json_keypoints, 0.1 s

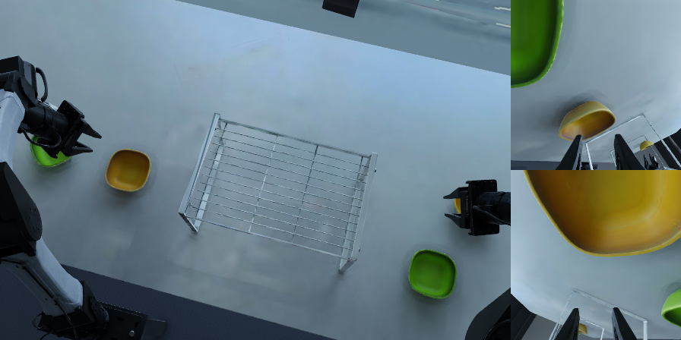R 396 -337 85, 16 42 -90, -92 -27 -29, 32. L 347 414 92, 15 -43 -89, 87 -37 32, 32. Camera 59 -15 1057, 31 8 -95, 25 -97 0
{"right": {"points": [376.6, -387.0, 192.4, 419.8, -330.0, 92.6, 371.8, -344.3, 77.4]}, "left": {"points": [329.4, 465.5, 198.7, 369.5, 404.6, 99.9, 324.3, 424.0, 83.2]}}

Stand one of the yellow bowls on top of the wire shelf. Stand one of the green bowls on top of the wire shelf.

{"right": {"points": [362.8, -405.7, 199.3, 416.0, -360.7, 98.0, 370.9, -381.6, 79.0]}, "left": {"points": [303.2, 496.2, 208.0, 351.2, 444.8, 107.2, 309.8, 471.7, 87.8]}}
